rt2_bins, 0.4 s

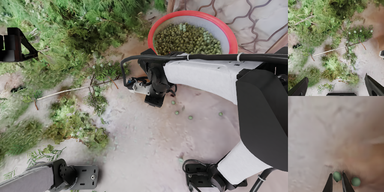R 272 -47 19, -1 12 -99, 95 -32 -5, 14. L 275 292 311, 45 -1 -89, 1 -100 2, 92. Camera 54 -4 564, 41 -1 -91, -1 -100 1

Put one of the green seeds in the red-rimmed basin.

0 129 129 145 128 126 128 224 128 128 128 128 128 128 0
